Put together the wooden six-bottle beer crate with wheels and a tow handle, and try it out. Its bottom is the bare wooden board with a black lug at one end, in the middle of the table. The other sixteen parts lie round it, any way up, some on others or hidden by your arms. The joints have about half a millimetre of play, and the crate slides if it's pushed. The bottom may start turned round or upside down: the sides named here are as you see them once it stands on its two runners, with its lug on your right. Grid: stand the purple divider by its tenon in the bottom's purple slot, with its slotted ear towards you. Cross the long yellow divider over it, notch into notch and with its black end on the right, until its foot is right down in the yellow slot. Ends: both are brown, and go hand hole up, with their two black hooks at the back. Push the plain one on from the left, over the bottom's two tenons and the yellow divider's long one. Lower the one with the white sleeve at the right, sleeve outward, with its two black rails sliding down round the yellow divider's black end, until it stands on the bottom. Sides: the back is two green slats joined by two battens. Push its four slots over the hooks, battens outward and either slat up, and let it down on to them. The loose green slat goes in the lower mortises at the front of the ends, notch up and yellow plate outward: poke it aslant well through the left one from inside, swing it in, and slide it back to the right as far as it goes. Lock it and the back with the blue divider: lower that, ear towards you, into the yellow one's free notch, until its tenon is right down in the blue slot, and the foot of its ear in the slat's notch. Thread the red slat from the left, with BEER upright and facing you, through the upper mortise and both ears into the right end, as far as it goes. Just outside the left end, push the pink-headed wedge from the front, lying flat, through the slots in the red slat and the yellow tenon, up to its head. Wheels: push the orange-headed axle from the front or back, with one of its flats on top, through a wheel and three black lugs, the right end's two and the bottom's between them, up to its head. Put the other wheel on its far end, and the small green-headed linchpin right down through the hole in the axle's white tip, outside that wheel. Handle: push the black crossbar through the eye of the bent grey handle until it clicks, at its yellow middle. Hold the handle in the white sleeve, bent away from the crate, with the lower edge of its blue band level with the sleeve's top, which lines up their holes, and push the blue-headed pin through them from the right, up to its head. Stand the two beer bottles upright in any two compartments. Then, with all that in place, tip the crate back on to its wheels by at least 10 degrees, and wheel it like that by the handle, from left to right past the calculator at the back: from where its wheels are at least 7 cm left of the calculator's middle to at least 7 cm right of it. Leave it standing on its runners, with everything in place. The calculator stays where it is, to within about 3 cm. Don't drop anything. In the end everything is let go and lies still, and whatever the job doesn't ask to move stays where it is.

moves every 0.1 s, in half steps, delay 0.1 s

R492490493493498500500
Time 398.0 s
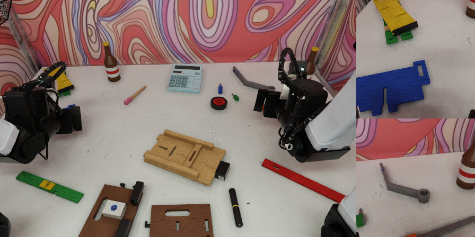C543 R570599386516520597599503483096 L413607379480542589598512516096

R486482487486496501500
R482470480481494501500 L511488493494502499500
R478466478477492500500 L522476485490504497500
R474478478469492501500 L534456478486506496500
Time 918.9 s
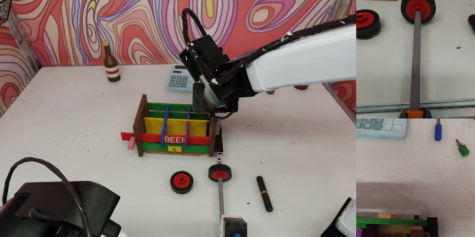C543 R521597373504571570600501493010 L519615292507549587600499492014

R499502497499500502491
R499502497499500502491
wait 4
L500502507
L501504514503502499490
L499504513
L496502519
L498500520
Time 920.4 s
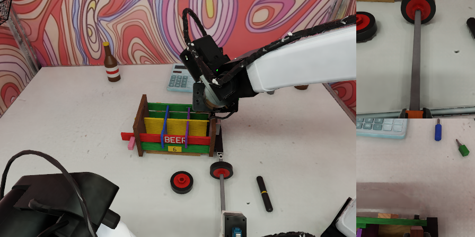C543 R521597373504571570600501493010 L520616294509549587600498491014

L497502521
L497502521
L496500519
L496500514
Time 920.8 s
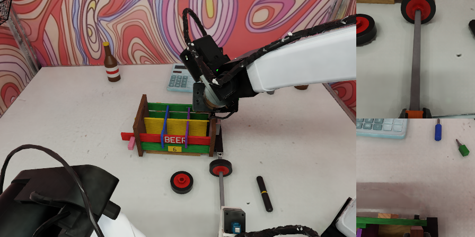C543 R521597373504571570600501493010 L520616296509549587600498491014

L497500510
L498500508
L496500507
L496500507
L498500508
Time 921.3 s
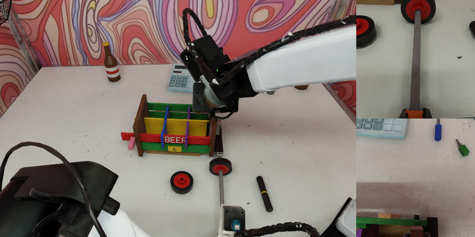C543 R521597373504571570600501493010 L520616296509549587600499491014

L499500506
L500500504
hold
hold
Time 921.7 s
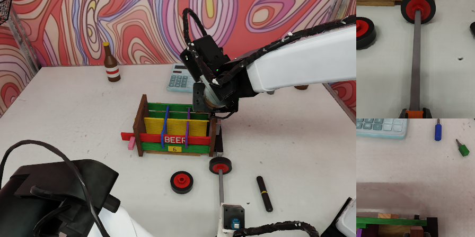C543 R521597373504571570600501493010 L520616297509549587600499491014

hold
L501498514
L502496529
L503498539
L505498540
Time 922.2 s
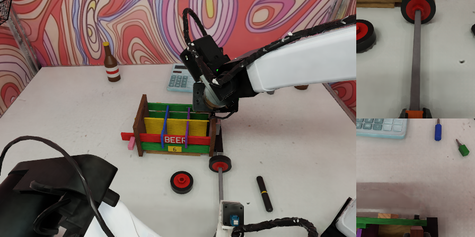C543 R521597373504571570600501493010 L520616299509549587600499490014

L503500534
L503500527
L505500531
L507500536
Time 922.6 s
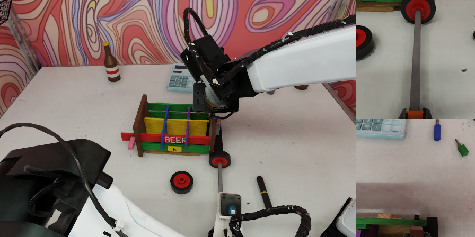C543 R521597373504571570600502492010 L520616302510549587599499490014

L507500539
L507500539
R498502496 L506500541
R496502495 L507502536
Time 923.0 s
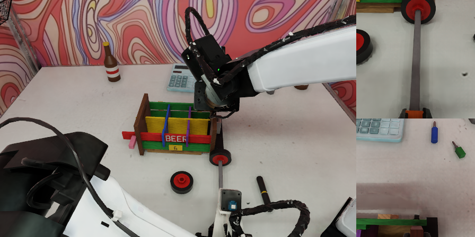C543 R522596374505570571600502491010 L520616303510549586599499489014

R493502496 L507500536501494498490
R491502495 L506500534501494498490
R491502495 L506500534501494498490
R491502495 L506500534501494498490
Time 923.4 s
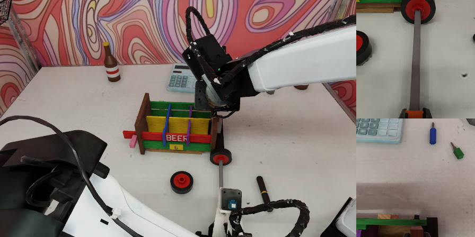C543 R523596374506570571600502490010 L520616304511549586599499488014

R491502495 L506500534501494498490
R491502495 L504500533501494498490
R491502495 L504500533501494498490
R490502494 L504500533501494498490
R490502494 L504500533501494498490
R490502494 L504500533501494498490
R490502494 L504500533501494498490
R490502494 L504500533501494498490
R490502494 L503500518
R490502494 L503498506500496500490
R490502494 L503498499
R491502495 L502498492500498500490
R491502495 L501498487
R491500495 L500500488
R493500496 L502500485
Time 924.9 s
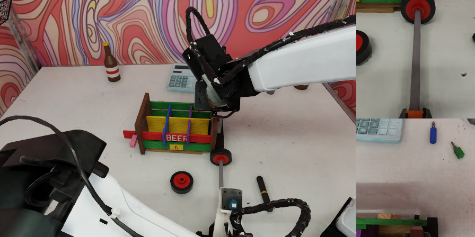C543 R522596374506570571600502491010 L520615303510550586599499488014

R493500496 L501504482500498500490
R494500499 L502504480500496500490
R496500500 L501508478
L502510480
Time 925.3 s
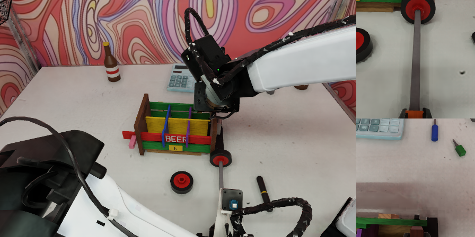C543 R522597373505571570600501491010 L520615302510551585599499489014

L500512484
L497510485
L497512485
L497512485
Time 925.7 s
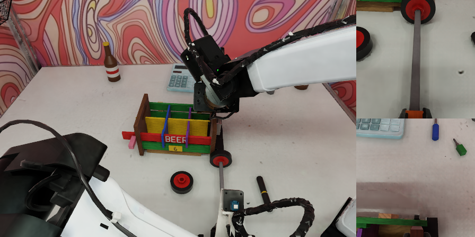C543 R522597373505571570600501492010 L521615302509551585600498490014

L497510485
L496510486
L495510488
L498508499
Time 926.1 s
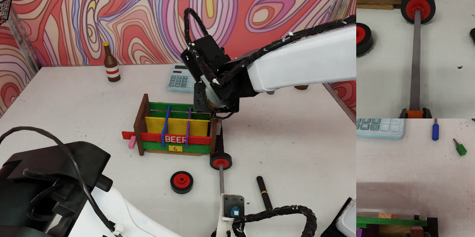C543 R522597373505571570600501492010 L520615299509550586600498490014

L504508509
L504506509
L505504507
L503504506
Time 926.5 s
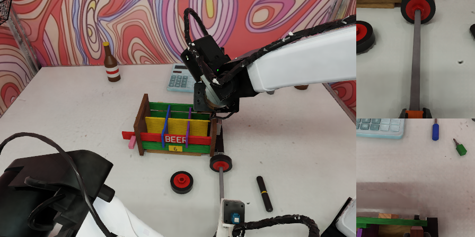C543 R522597373505571570600501492010 L520615299509550586599499490014

L504504505
L502504504
L502504501
hold
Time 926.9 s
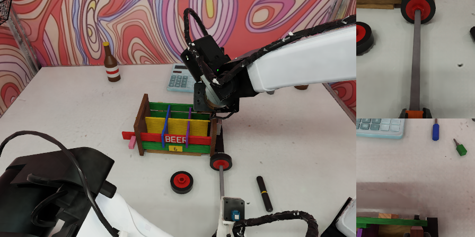C543 R522597373505571570600501492010 L520615300509550586600499490014

L499504497
L499504497
L499504497
L499504497
L499502497
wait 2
L504500500498498499490
L507498504497496501490
L504498505
L500496507497500498490
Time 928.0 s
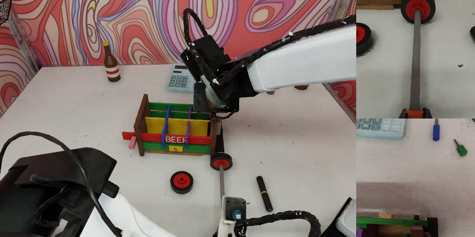C543 R521597373505571570600501493010 L521616300508549587600500490014

L498500508
L496504507499502497490
L501502505499500495490
L505502507499496495490
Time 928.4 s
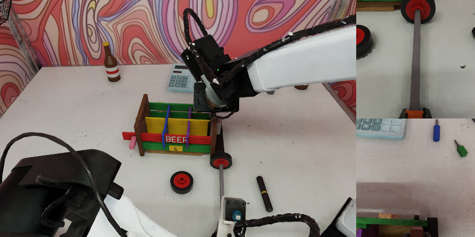C543 R522597373505571570600501493010 L520617301509547588599501490014

L509498508497494494490
L514498508497492494490
L515494511494492494490
L512490512493494496490
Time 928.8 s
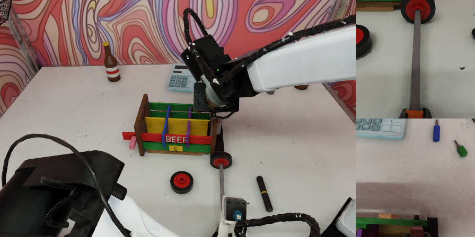C543 R522597373505571570600501493010 L521617302508547588600501491014

L505488507490498497490
L497488505491500499490
L495490504492504498490
L493492505493504496490
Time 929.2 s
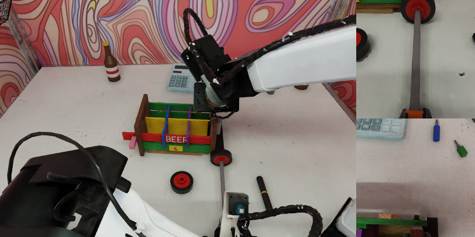C543 R522597373505571570600501493010 L521617303507548588600502492014

L496494507494504494490
L499498509497502494490
L504498509497498494490
L510498511496496495490
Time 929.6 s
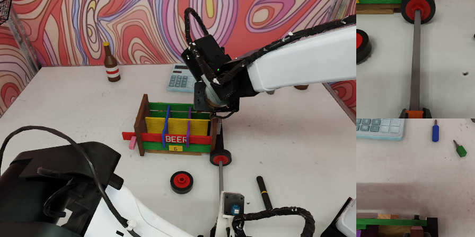C543 R522597374505571570600501492010 L520617303509547588599501489014

L509494512493496496490
L510490515493496496490
L508492514493496496490
L508492514493496496490
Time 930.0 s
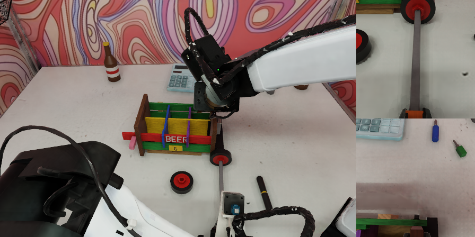C543 R522597374505571570600501492010 L520617304509547588599501490013

L508492514493496496490
L509492512493496496490
L509492512493496496490
L507494508495496497490
L501496498
L498498487
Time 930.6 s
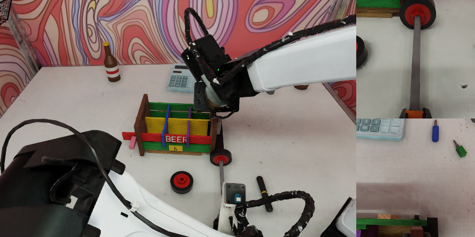C543 R522597374505571570600501492010 L522616307507549587600500492013

L497498489
L496498491
L497498494
L497498494
L499498495
L498498496
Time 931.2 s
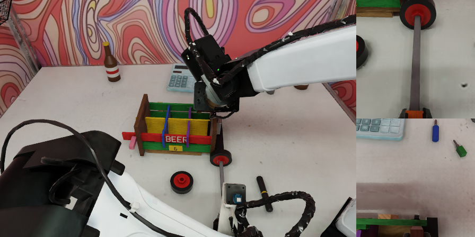C543 R522597374505571570600501492010 L522616306507549587600500492014

hold
hold
hold
hold
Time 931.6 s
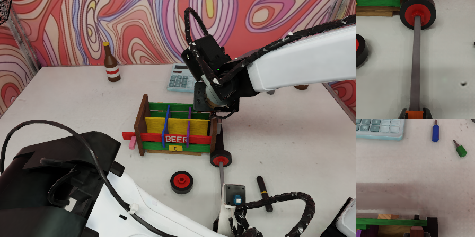C543 R522597374505571570600501492010 L522616306507549587600500492014

L500498504
L501494510497498498490
L499496513498500499490
L498498515
L500502516
L501506519504502500490
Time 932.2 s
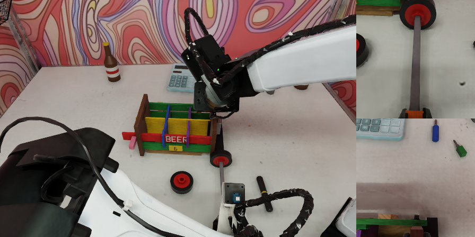C543 R522597374505571570600501492010 L522615306508550586600499492014

L505506524504500500490
L508504526504498500490
L507502532
L508502537502498501490
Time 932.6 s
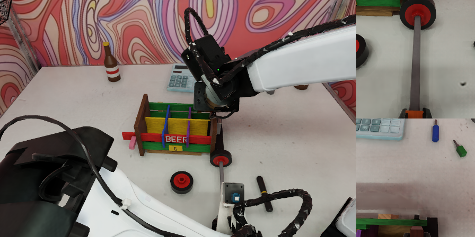C543 R522597374505571570600501492010 L521615306508550586600499491014

L507502548
L509502556
L508502553
L509500552
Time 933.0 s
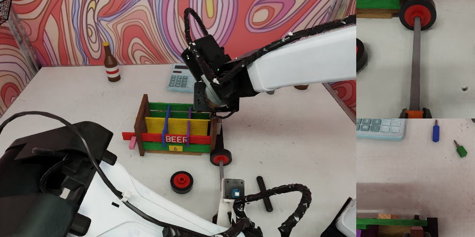C543 R522597374505571570600501492010 L522615309508551586600499492014

L504500541502500501490
L501500538
L500502539503502499490
L505504542
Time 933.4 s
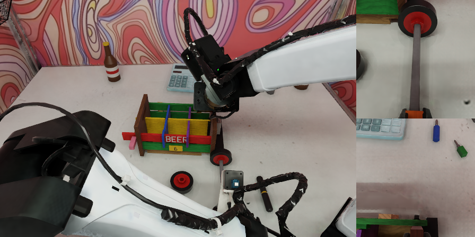C543 R522597374505571570600501492010 L522615312508551586600499491014

L508504546505498499490
L510504550505496499490
L510502554
L510502554
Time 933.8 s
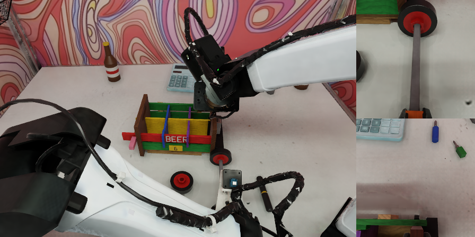C543 R522596374505570571600501492010 L522615312509551585600499490013

L509500552
R498500496 L508500551505496499490
R498500496 L507500548505496499490
R498500496 L507500548505496499490
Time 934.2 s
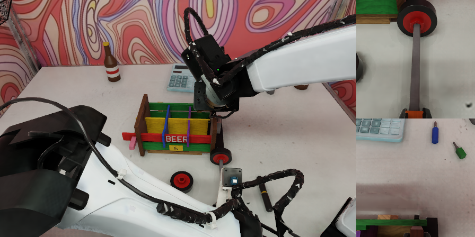C543 R522596374505570571600501492010 L522616313509552585600499490013

R498500496 L508498546505496499490
R498500496 L507498543505496499490
R498500496 L505500542505496499490
R498500496 L506500541505496499490
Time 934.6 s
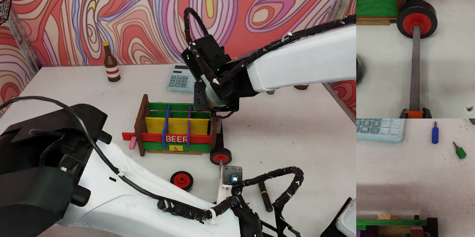C543 R522596374505570571600501492010 L522616314508552585600500490013

R498500496 L507498539505496499490
L507498536505496499490
L506498534505498499490
L506498522505498499490
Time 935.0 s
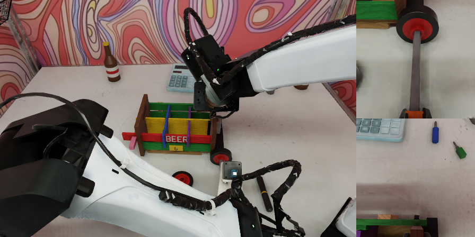C543 R522596374505570571600501492010 L522616317508552585600499492014

L502498508507500500490
L502496501507500500490
L500498488506502501490
L500498488506502501490
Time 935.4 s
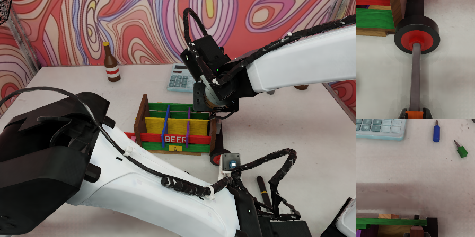C543 R521597374505571571600501492010 L523616320507552585600498493014

L499498490506502501490
L498498492506500501490
L499498495506500501490
L499496495
L499496497
R502498504 L501496498
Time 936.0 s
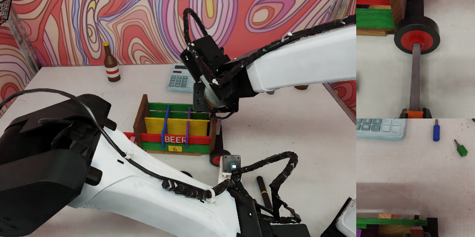C543 R521597373505571570600501492010 L523616320507552585600499493014

R502498504 L501496498
R502498504 L501496498
R502498504 L501496498
R502498504
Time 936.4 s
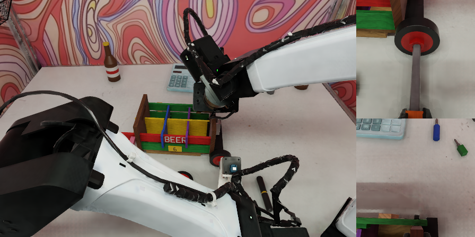C543 R521597373505571570600501492010 L523616320507550586600499493014

R501498503
R501498503
hold
hold
